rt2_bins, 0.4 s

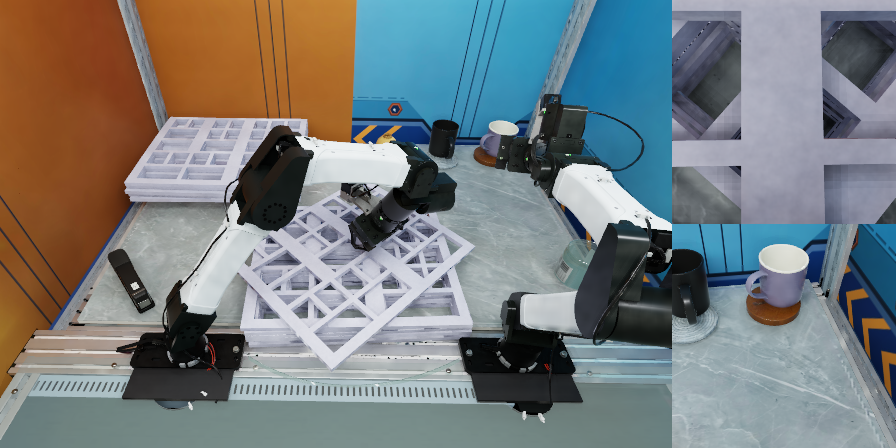R 334 -369 242, 89 -23 -39, -23 -97 4, 93. L 229 -30 88, 37 32 -87, 69 -72 3, 58. Camera -385 33 676, 74 0 -67, 1 -100 1

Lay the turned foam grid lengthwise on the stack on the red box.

0 128 128 128 128 128 128 0 128 128 128 128 128 128 91
